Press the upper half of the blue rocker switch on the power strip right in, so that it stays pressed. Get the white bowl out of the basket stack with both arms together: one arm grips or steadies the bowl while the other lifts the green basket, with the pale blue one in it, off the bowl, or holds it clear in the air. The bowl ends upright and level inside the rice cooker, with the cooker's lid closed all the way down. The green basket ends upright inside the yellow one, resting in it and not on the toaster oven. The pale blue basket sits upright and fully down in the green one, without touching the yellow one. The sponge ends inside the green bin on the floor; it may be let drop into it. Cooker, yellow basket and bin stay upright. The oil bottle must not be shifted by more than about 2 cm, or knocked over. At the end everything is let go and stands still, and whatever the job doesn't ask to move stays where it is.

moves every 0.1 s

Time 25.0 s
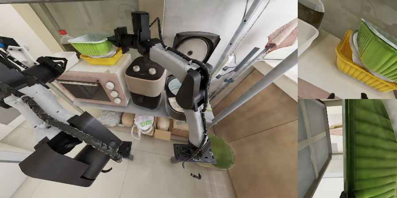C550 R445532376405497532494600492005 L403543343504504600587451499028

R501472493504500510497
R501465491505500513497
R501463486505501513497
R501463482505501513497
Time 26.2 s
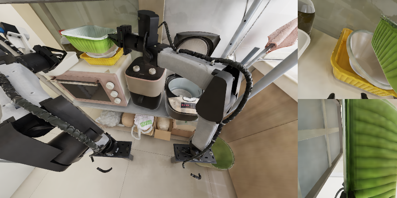C550 R454526364409487538484599496004 L401538351515513598588453493028

R558468490506510508497 L505503517490514498500
R557471489505509507497 L505504518490515497500
R543471489505507507497 L506507512492511497500
R543472489505506506497 L507507509493511496500
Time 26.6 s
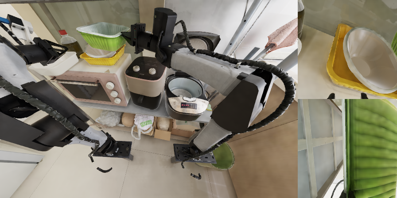C550 R468525365412486546483599498004 L401536357525521594587453487028

R545475490505506506497 L507506509493511496500
R552479491504507505497 L505501513493512497500
R556478495505508505497 L505504509495509496500
R552477495505507505497 L506508502496506495500
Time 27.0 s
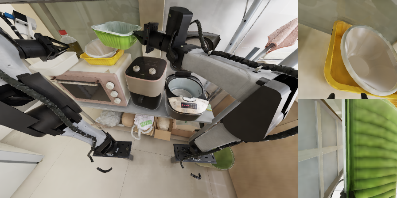C550 R482525367417486554483599499004 L401535361532526591587453483028

R544479494505505505497 L507508498497504495500
R535481492505503505497 L506505499499504496500
R528482491505502504497 L504503499499504496500
R524482490505501504497 L504502500500504497500
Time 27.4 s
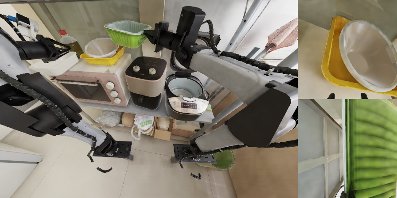C550 R492525370420486558483599500004 L402536360534527590586451483028

R522480489505501504497 L502502501500503497500
R520479488505501504497
R518479487506501505497
R516480487505501504497
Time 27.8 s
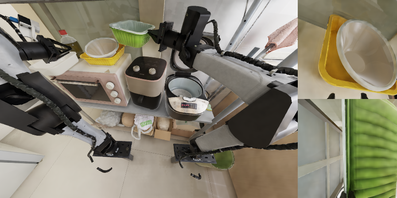C550 R497525371421486559483599500004 L402537360536527589584450481028

R515481487505501504497
R516480487505501504497
R515480487505501504497
R512480487505501504497
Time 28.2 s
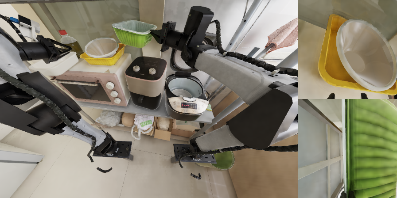C550 R499525371421486560483599500004 L402537361537526589584449481028

R509480486505501504497
R507480486505500504497
R507480485505500504497
R507480486505500504497
R507481486505501504497
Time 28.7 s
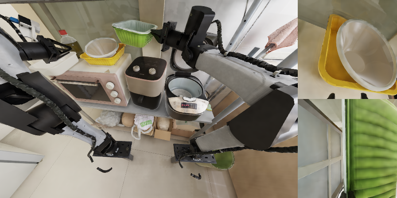C550 R500524370421486560482598500004 L402537361537526589584449481028

R507481488505501504497
R505486492504501503497
R503494498
R501502503
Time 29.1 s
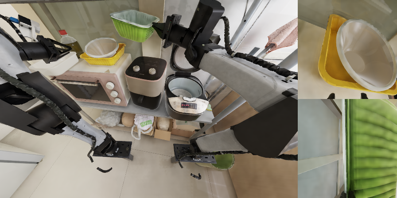C550 R501519367422480558479598506004 L402537361537526589584449481028

R500506505
R500506504
R500505504
R500505504
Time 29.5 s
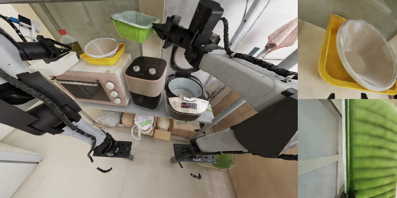C550 R501519367422480559479598505004 L402537361537526589584449481028

R500503503
R499503503
R499503502
R499503502
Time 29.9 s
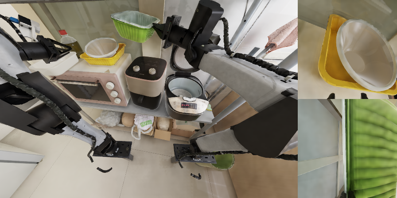C550 R501519367422480559479598505004 L402537361537526589584449481028

R499503502
R499503502
R499503502 L500500511501498500500
R499502501 L501500522502497500500
L501501536503495500500
L501499542504493501500
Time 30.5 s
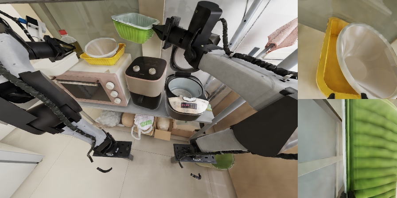C550 R501520368422481560479598504004 L404538368536525590584450480028

L498496546505491502500
L495496548506490501500
L491499535504491500500
L491503532502492500500
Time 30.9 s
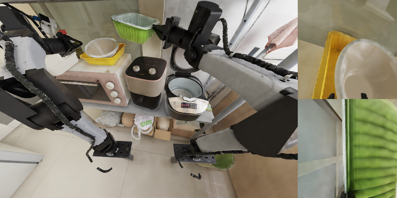C550 R501520368422481560479598504004 L405537380532521592586452482028

L493503529501493500500
L497502524501495501500
L500502520498498501500
L500500515497499502500
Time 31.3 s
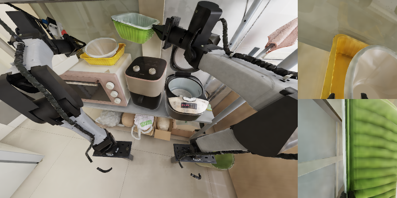C550 R501520368422481560479598504004 L405540388530523593586451484028

L501499511497499502500
L505506508494501502500
L505510506492501502500
L505510506492502502500
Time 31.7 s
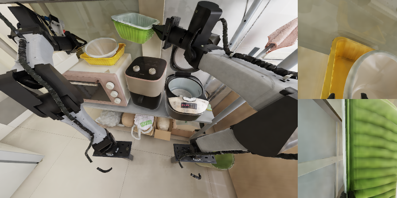C550 R501520368422481560479598504004 L405539391531526591586452485028

L505512504492502502500
L505512503492502501500
L505512504492502502500
L506512504492502502500
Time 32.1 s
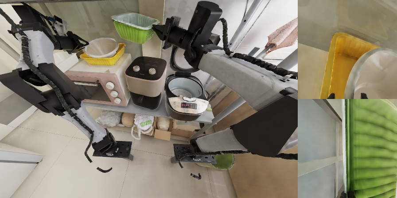C550 R501520368422481560479598504004 L406541393533532589587452485028

L505511502494502501500
L504510500495501501500
L502507499496500501500
L502504500
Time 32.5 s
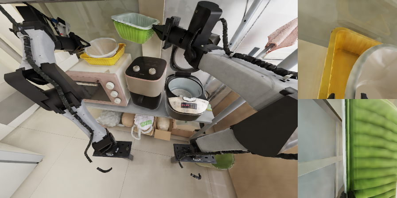C550 R501520368422481560479598504004 L407543393534535587586452486028

L502503500
L502503500
L501502501
hold
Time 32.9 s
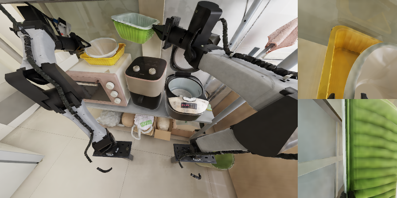C550 R501520368422481560479598504004 L407543393534537587587452486028

hold
hold
hold
hold
hold
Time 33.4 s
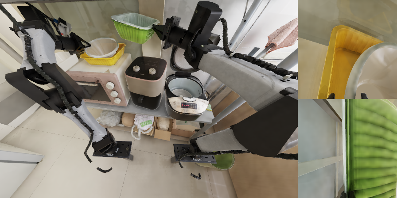C550 R501520368422481560479598504004 L407544393533537587587453487028

L500500500501500500487
L500500500501500500487
L500500500501500500493
hold
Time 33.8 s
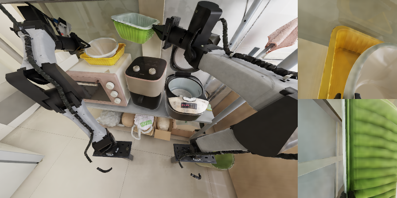C550 R501520368422481560479598504004 L407544393533537587587453487016

hold
hold
L501497498500500500490
L501496498500500500490
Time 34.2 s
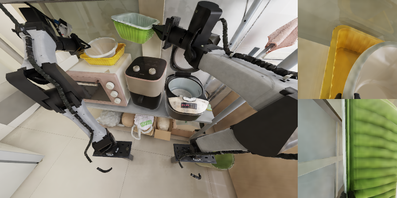C550 R501520368422481560479598504004 L407544393533537587587453487015

L501496497500500500492
L501496497500500500492
L501497498500500500492
L501496497500500499486
L501496498
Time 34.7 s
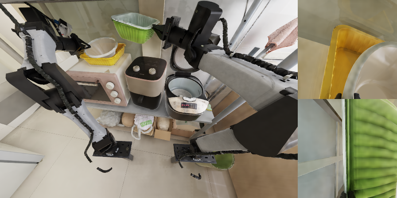C550 R501520368422481560479598504004 L407544393533537587587452487014

L500493498501498494490
L499490498502497490490
L498485497505496484490
L499480496507495480490
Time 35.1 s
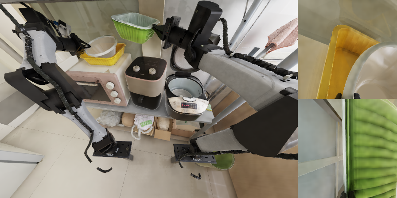C550 R501520368422481560479598504004 L408544393534535587582444490014

L498472495511496478490
L498464495514496477490
L498461493517497479490
L499461491518498480490
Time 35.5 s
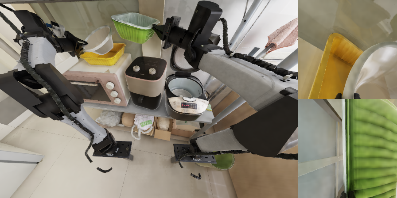C550 R501520368422481560479598504004 L407539391534520592569428490014

L499464483516497485490
L498467476515496489490
L497473465511495495490
L496478458508494500490
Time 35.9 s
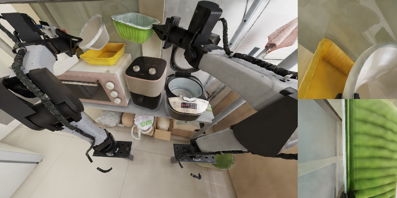C550 R501520368422481560479598504004 L406533383530507595560421487014

L496484466506495502490
L495492465503495503490
L494501465500495503490
L492506466498494502490
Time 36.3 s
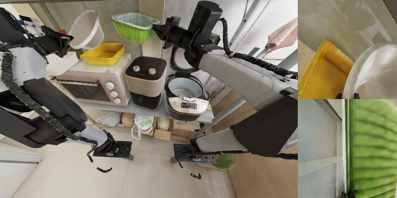C550 R501520368422481560479598504004 L405529371523505597563423489014

L493507462498494503490
L495507460497494504490
L495509463497495503490
L495509464497495503490
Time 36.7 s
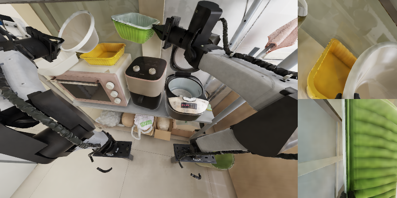C550 R501520368422481560479598504004 L403528358514507599567426496014

L496512468496496503490
L495513471496497502490
L497512477496498501490
L498512481497499501490
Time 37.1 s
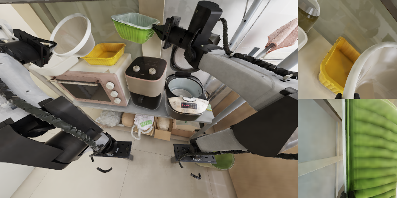C550 R501520368422481560479598504004 L401528349508510599569428502014

L499511484497499501490
L499510486
L499509488
L499508490499500500490
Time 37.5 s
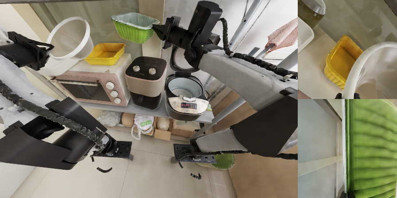C550 R501520368422481560479598504004 L401529344506512599570429504014

L499507491
L499506491499500500490
L498507491
L499507494
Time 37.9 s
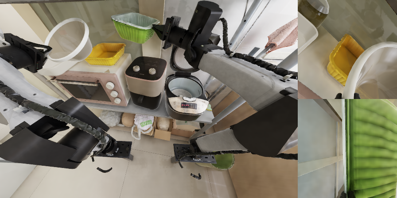C550 R501520368422481560479598504004 L400530341504513599570429506014

L500505497
L501504499
L500503499
L500503499
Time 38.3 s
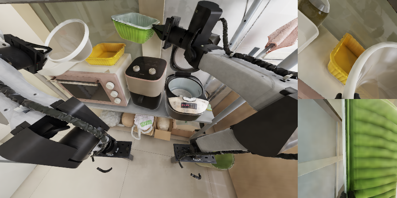C550 R501520368422481560479598504004 L400530341505513599570429506014

L500503499
L499503499
L499503500
L499502500
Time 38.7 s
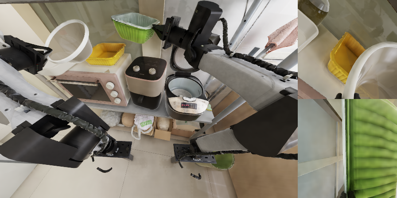C550 R501520368422481560479598504004 L400531341505513599570429506014

hold
hold
hold
hold
R487503507500499499497
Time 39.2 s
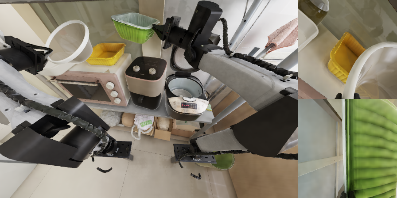C550 R501520368422481560479598504004 L400531341506513599570429505014

R474505514500497498497
R471507516500498497497
R466515521498498496497
R465518524497499496497
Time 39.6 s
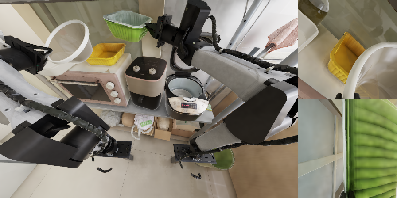C550 R492519371419480555481598506004 L400531341506513599570429505014

R462517527497499496497
R471517522497500496497
R471520522496501496497
R469519523496501495497
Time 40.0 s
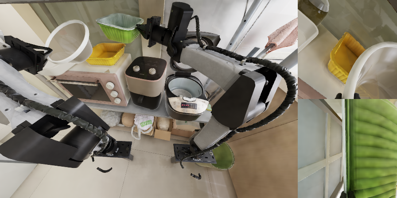C550 R482521377417482553483598506004 L400531341506513599570429505014

R462518526496500495497
R469520521496500495497
R469524521495500495497
R466525521494500494497
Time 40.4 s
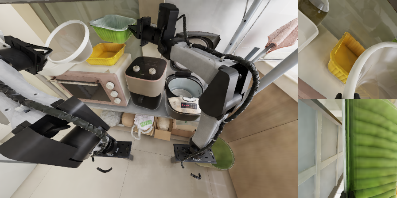C550 R472522382415484551485599506004 L400531341506513599570429505014

R461522522495499495497
R456525518495499494497
R455528516494499494497
R463527513494500494497
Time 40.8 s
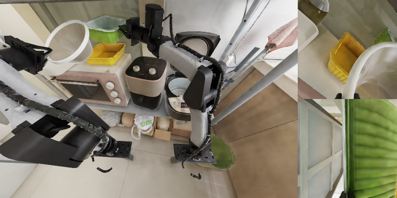C550 R459523386413485548487599506004 L400531341506513599570429505014

R462528511494500494497
R461529511493501494497
R470526510494501495497
R473534509493501493497
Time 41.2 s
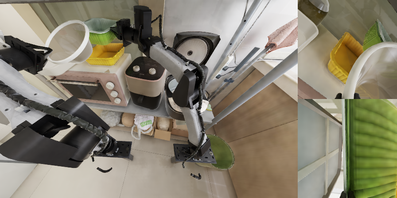C550 R449525386412487546488599505004 L400531341506513599570429505014

R477541509492501492497
R482543510493502492497
R485546509493502491497
R488541507493501492497
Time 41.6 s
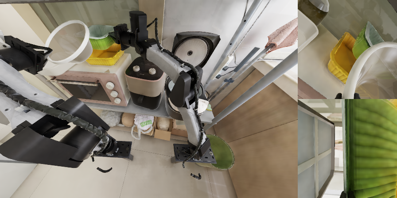C550 R445531387412492547493600503004 L400531341506513599570429505014

R491542507493501493497
R492543507494501494497
R492542507494501494497
R495530503497501496497
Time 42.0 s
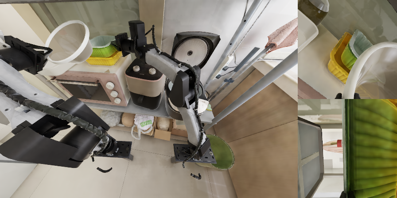C550 R444541389412500547498600497004 L400531341506513599570429505014

R497515500
R497515499
R498509497
R499504496
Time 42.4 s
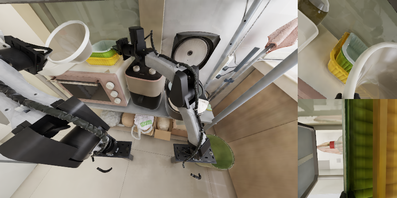C550 R443547390412502548500600495004 L400531341506513599570429505014

R500501495
R500499494501500501508
R500500494
R500500495500500500514
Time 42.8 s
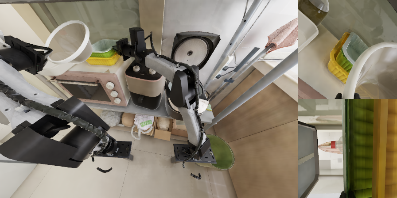C550 R443546390412499548498600498007 L400531341506513599570429505014

R500501495500500500505
R500503495
R499509496497500498500
R499507496497500498500
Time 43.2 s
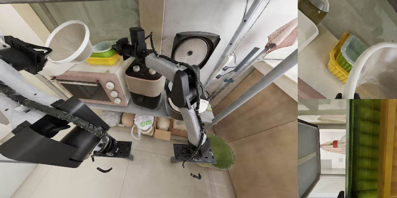C550 R443546389412498548497600499009 L400531341506513599570429505014

R499504497
R499503498
R500503499498501499507
R501503500499501499507
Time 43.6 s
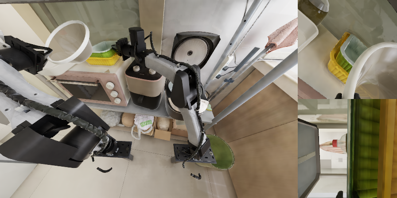C550 R443546388412499548498600498013 L400531341506513599570429505014

R501504500
R499505501
R499505502
R499505502
R499504502
R499504502
R499504502
R499504502
R499504502
R499504501
R499504502
R499504502
R499504501
R499504501
R499504501
R499504501
R499503501
R504503499498501497500
R509502496496501494500
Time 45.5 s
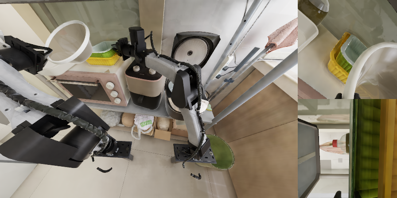C550 R443546388412500548498600498015 L400531341506513599570429505014

R517501491494503492500
R525500486493504490500
R535497479493505490500
R542492474495505492500
